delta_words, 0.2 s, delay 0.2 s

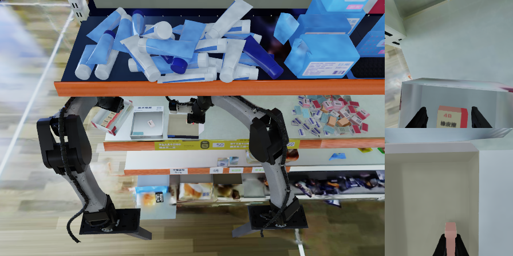R 1 793 489, -35 93 3, 5 -2 100, 11. L -318 792 563, 10 90 43, 95 5 -32, 49. Camera 824, 1 87 49, 100 -1 0

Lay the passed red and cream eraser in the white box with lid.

R up 3 near 2 tipright 1 close 11 L right 1 down 9 near 5 tipnear 1 cw 1 close 1
